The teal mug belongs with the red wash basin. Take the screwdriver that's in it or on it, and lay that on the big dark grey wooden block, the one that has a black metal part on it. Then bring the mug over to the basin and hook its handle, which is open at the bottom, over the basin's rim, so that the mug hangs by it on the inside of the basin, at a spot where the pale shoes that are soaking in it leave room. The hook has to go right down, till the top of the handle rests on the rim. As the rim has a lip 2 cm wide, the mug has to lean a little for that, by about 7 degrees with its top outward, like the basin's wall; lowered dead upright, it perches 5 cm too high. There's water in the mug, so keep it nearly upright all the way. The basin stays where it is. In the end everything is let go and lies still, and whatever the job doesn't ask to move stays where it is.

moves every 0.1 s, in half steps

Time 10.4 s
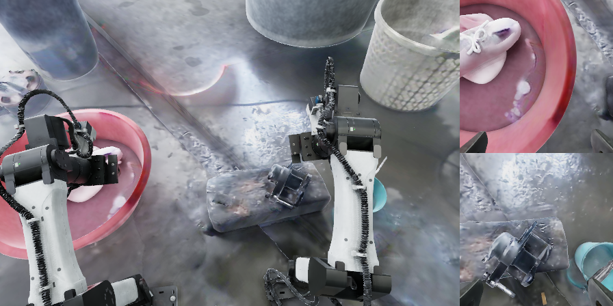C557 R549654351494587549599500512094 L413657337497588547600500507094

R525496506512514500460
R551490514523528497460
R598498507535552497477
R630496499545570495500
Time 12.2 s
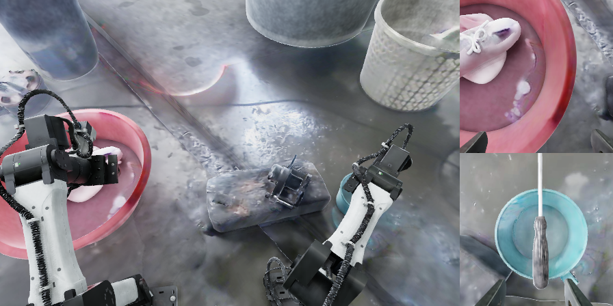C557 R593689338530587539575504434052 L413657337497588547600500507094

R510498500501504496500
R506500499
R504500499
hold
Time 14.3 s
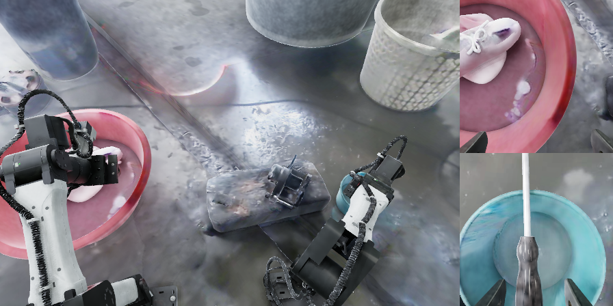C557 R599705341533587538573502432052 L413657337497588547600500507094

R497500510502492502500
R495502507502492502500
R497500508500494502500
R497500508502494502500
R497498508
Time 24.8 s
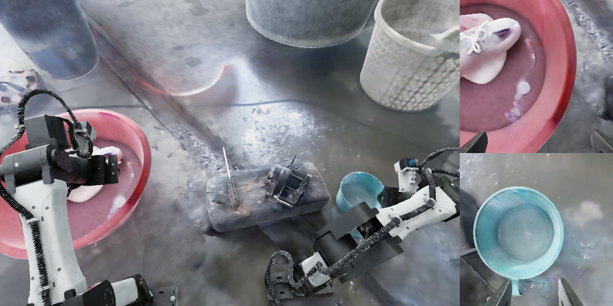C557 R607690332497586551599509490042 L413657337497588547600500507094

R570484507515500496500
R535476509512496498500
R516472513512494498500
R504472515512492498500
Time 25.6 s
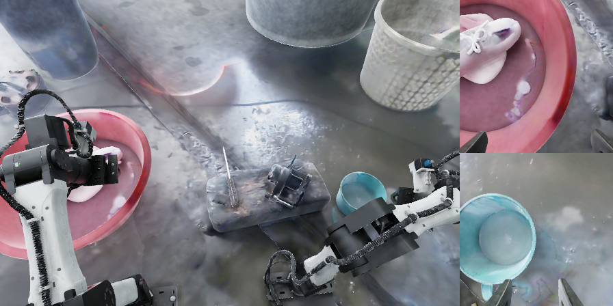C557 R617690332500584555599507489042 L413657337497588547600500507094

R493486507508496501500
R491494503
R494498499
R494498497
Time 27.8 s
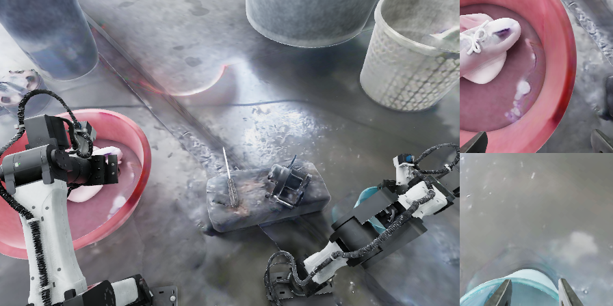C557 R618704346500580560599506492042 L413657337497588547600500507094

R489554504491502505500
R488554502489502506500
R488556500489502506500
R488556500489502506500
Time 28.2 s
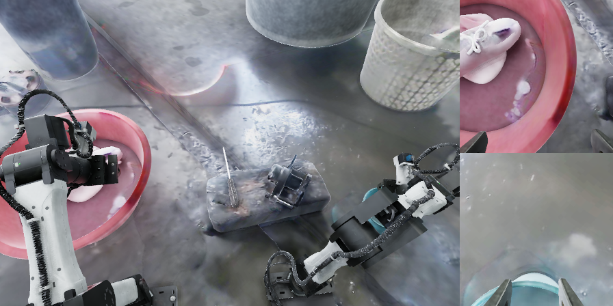C557 R618704347501579561599506492042 L413657337497588547600500507094

R488554500489502506500
R488556500489502506500
R479540495486502512500
R471526490483502516500
R470508487483500516500
R472490488484500514500
R480468485489500508500
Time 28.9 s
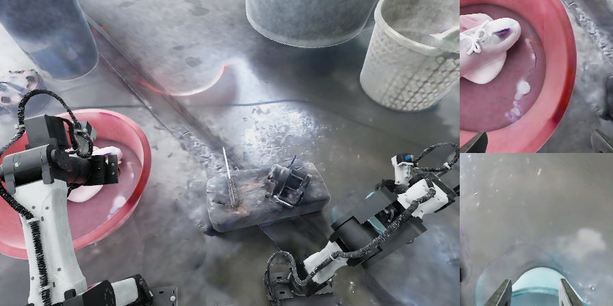C557 R615703346496581558599511492042 L413657337497588547600500507094

R485452480491498505500
R497444451494500501500
R511436425
R536446398499506494500
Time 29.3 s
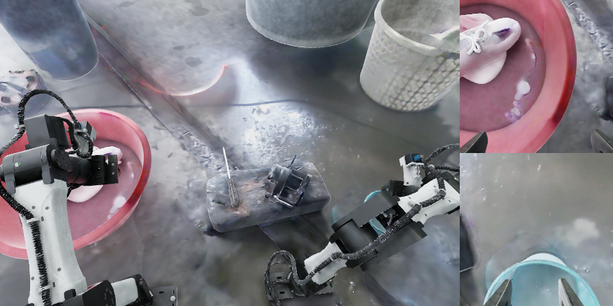C557 R617695338496583556599513489042 L413657337497588547600500507094

R549460392503508490500
R541476403503508492500
R535484416503506494500
R531484444503506494500
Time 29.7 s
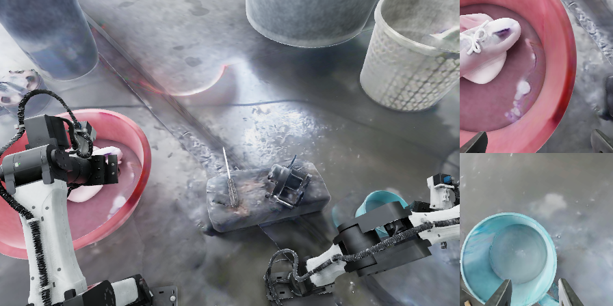C557 R626692321504583556598509480042 L413657337497588547600500507094

R528490460503506496500
R517498482
R507504495
R502508502
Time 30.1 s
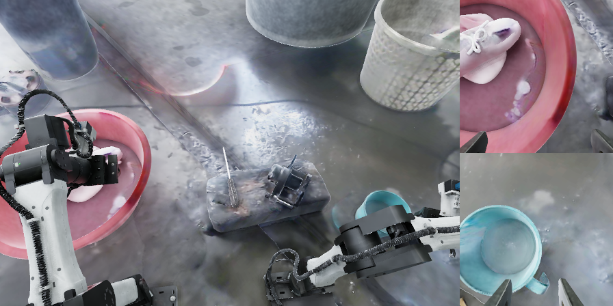C557 R628690317507582557597507478042 L413657337497588547600500507094

R501510504
R501510504
R501510504
R501508504
R502504502
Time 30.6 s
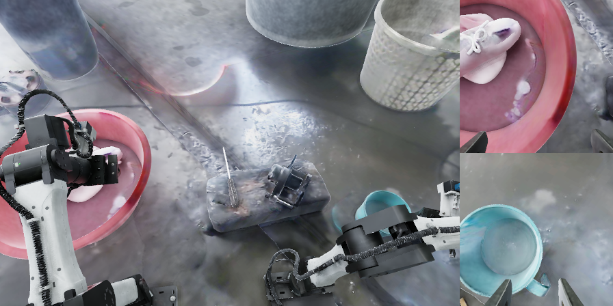C557 R628691317506582557597508478042 L413657337497588547600500507094

hold
hold
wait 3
R507514509500498500500
R515526519502496498500
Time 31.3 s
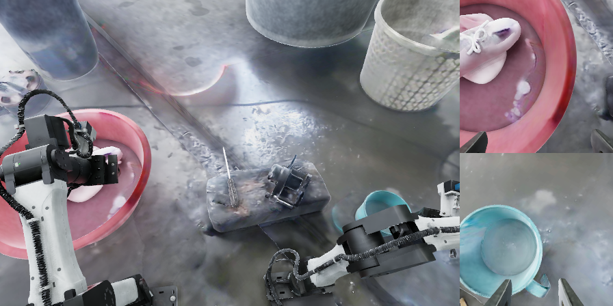C557 R628692317505582557597509478042 L413657337497588547600500507094

R522548530502494498500
R528562541505490497500
R527572551503494494500
R524580554503498494500
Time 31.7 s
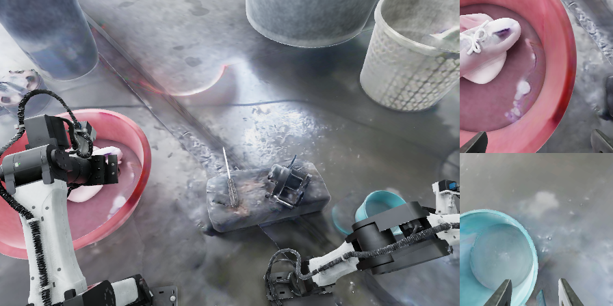C557 R631700323501582558598511483042 L413657337497588547600500507094

R511574546501500496500
R508564540500502498500
R500550526500504502500
R491542517497502504500
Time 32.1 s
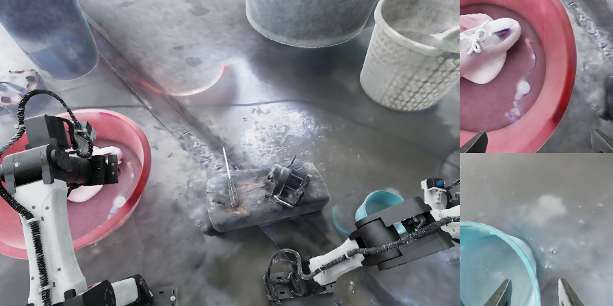C557 R631707328499581558598512485042 L413657337497588547600500507094

R491532509
R493526505
R498522502
R498522502
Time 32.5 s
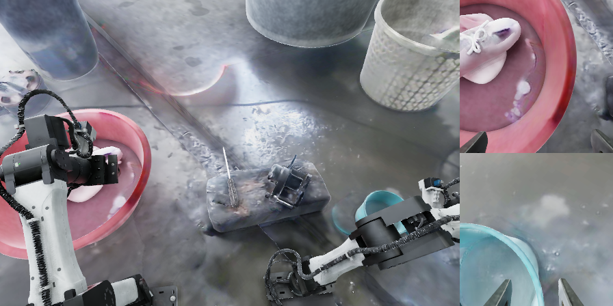C557 R630709329498581558598513486042 L413657337497588547600500507094

R498522502
R498518502
R500512500
R502504498
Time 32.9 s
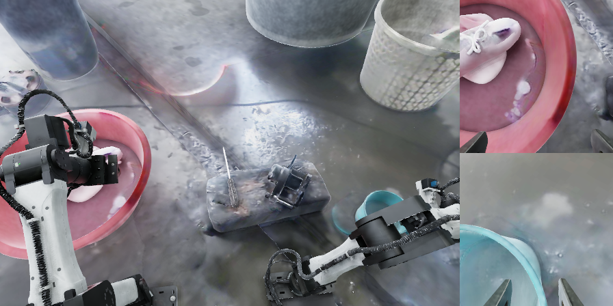C557 R629711329498581558598513485042 L413657337497588547600500507094

R503502496
hold
hold
hold
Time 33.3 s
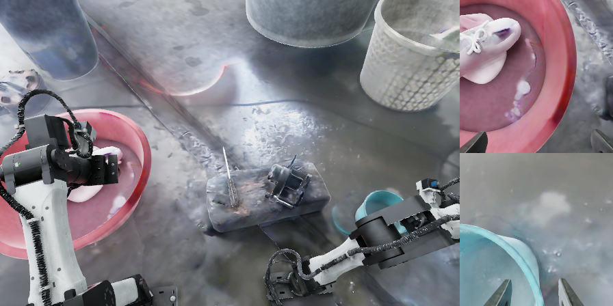C557 R630711329499582557598513484042 L412657337497588547600500507094

hold
R498500500500500500460
R498500500500500500460
R500498500500500500481
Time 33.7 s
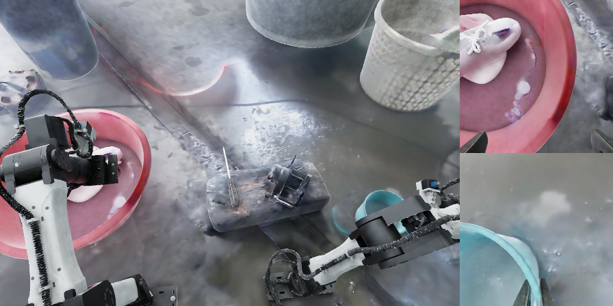C557 R630711329499582557598513484008 L412657337497588547600500507094

R500498500502500500493
R500498500502500500493
R500498500502500500493
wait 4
R490484498499500506493
R478468497498502510493
R469436501496502514493
R461402506496504516493
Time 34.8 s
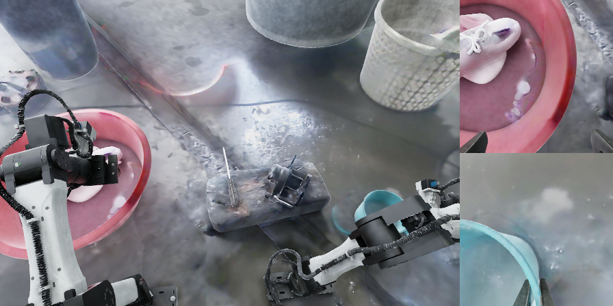C557 R629711328497584554597515483007 L412657337497588547600500507094

R447356526498508516493
R439316545502510514493
R429292566507514507493
R422280573510516503493
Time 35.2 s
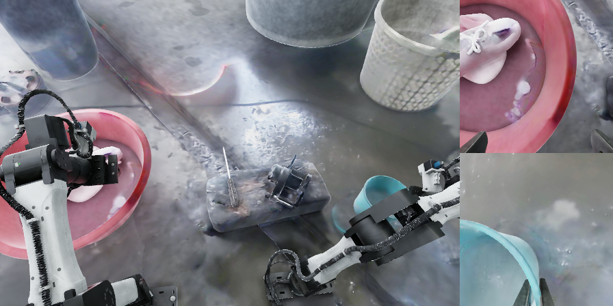C557 R625694336495587549597517481007 L412657337497588547600500507094

R410288571510524503493
R403302564507530505493
R393314553508538503493
R386318541508546499493
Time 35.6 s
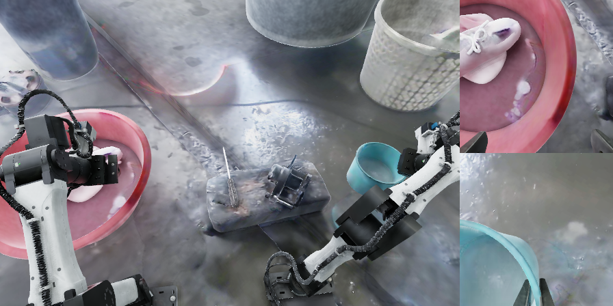C557 R614672350500588547594516471007 L412657337497588547600500507094

R370330531511542494493
R357338525516536488493
R341360518520522489493
R336376516522510489493
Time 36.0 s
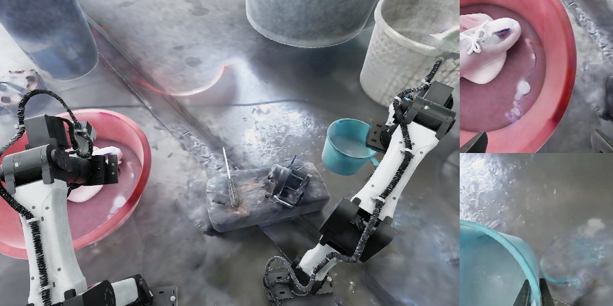C557 R590658358506589545592512464007 L412657337497588547600500507094

R336394514524502489493
R340402512526498492493
R343410509529496492493
R346416503531494495493
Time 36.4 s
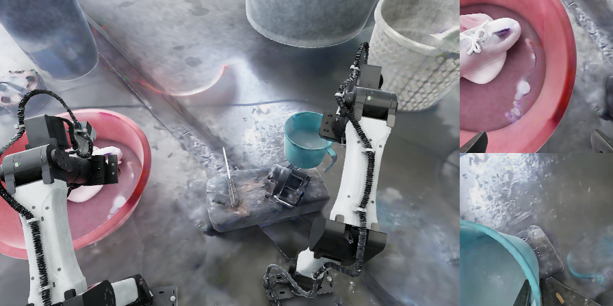C557 R565654362504590544596509472007 L412657337497588547600500507094

R349422495533496497493
R350430489532496501493
R356440478532498503493
R359448470529500506493
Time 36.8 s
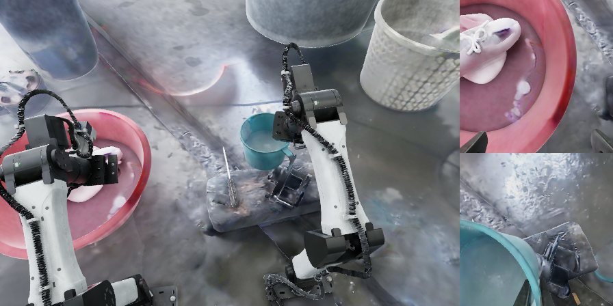C557 R532652361499589546599507488007 L412657337497588547600500507094

R365456459531504509493
R369456454533508511493
R375466445532512515493
R377466443533514519493
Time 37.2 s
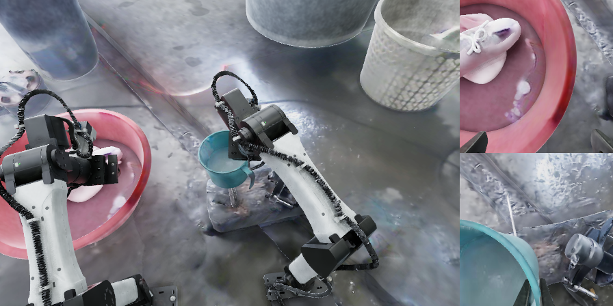C557 R505656350497589546600504498007 L412657337497588547600500507094

R381478442531518521493
R383484442531522525493
R383504446528526527493
R380524449526530526493
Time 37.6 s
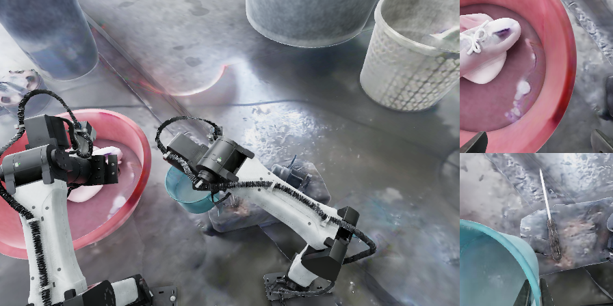C557 R485663334495587549600505501007 L412657337497588547600500507094

R384548454524534528493
R385560458525540532493
R400576469525544536493
R412588479525546536493
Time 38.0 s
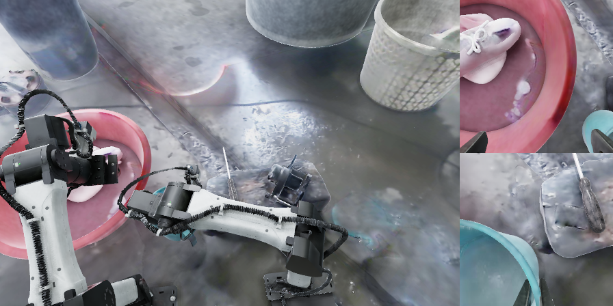C557 R469682321500587549599505491007 L412657337497588547600500507094

R434588494523540532493
R449582504522534526493
R461562514523526522493
R468546522523518520493
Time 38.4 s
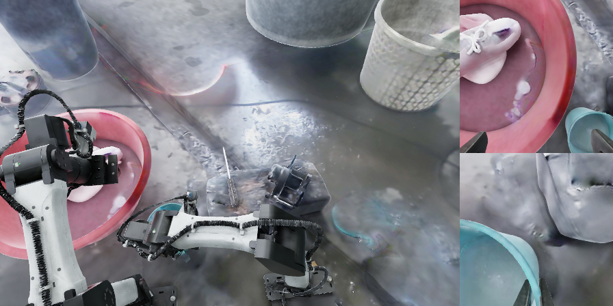C557 R466703316507587548597504478007 L412657337497588547600500507094

R474528524524512518493
R478518527524508514493
R481504530523506512493
R485510530519506509493
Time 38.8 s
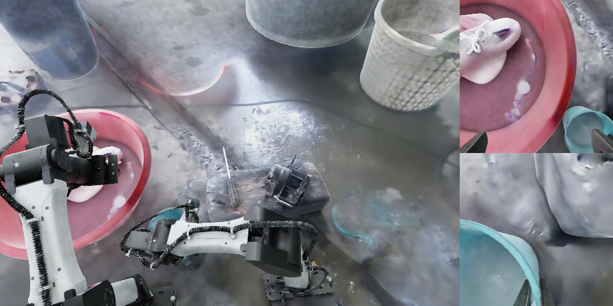C557 R465709315507586551597505477007 L412657337497588547600500507094

R488514528517504509493
R492516529516504504493
R492516529514504504493
R489514531512504504493
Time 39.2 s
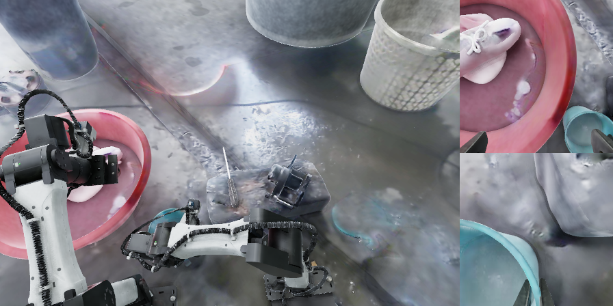C557 R466709314507585552597506477007 L412657337497588547600500507094

R489514531512504504493
R489514531511504506493
R489514531511504506493
R489514531512504504493
R489512531512504504493
R489512531512504504493
R496512512511502506493
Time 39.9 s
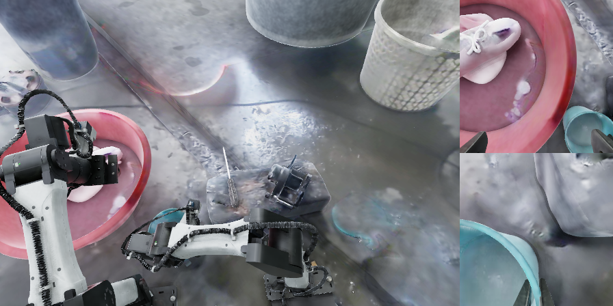C557 R466709314507585553597507477007 L412657337497588547600500507094

R505510491511500508493
R505510495509500507493
R502506500507500505493
R499502506
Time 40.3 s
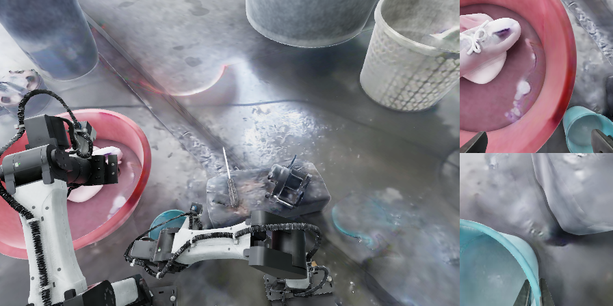C557 R466710313504583556597511477007 L412657337497588547600500507094

R501502506
R501500506
R501500506
R501500506
R501500506
R501500506502498500533 L500500500500500500460
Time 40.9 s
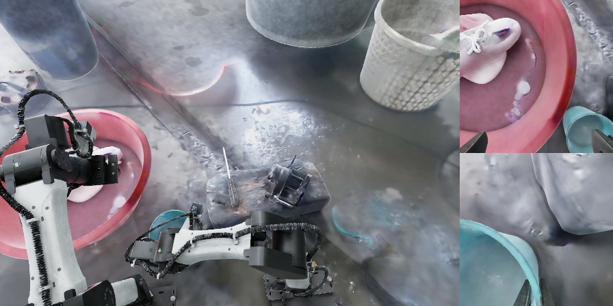C557 R466710313504583556597511476007 L412657337497588547600500507094

R499500506502498500533 L500500500500500500460
R499498508502498500524 L500500500500500500465
R503494509 L500500500500500500485
R505494507 L500500500500500500493
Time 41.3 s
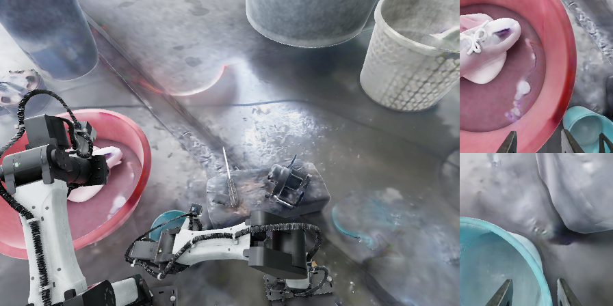C557 R465711313502583555597513477040 L412657337497588547600500507040

R505494505
R505494505
R505494505
R508494503
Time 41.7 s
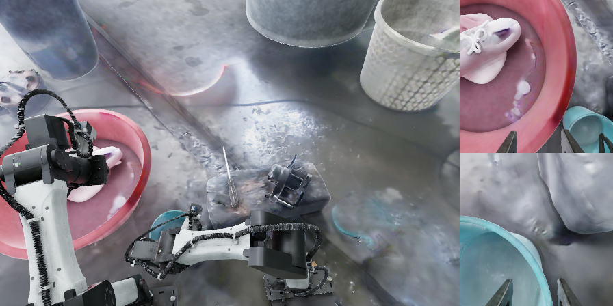C557 R465711313502583555597512478040 L412657337497588547600500507040

R510494503503502496500
R519478495501500492500
R530460486500498486500
R546432493496486483500 L498500502
R554404502492474485500 L498498502500498500500
